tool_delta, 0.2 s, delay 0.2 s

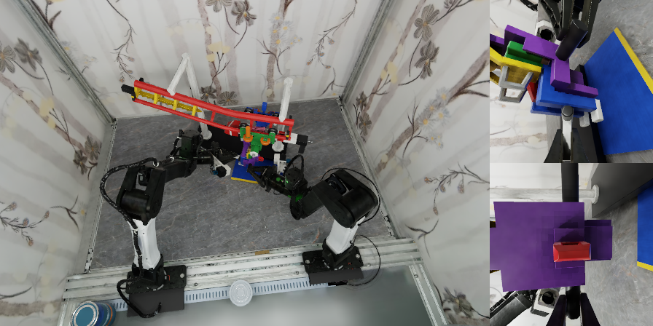R 10 834 458, -82 11 56, 10 99 -4, 13. L -61 851 530, 93 31 20, -20 88 -43, 8. Camera 961, -2 86 51, 100 2 0

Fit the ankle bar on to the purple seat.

R499499501500500500487 L500503500509500516492
